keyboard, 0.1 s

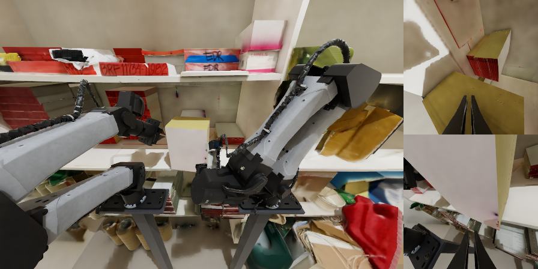R -9 324 324, -49 33 81, 86 35 37, 10. L -176 264 460, 31 61 72, 34 -78 52, 9. Camera 413, 0 49 87, 100 0 0

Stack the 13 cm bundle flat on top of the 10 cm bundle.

R> a7 r13 w1 e1 j4 L> a1 r1 s2
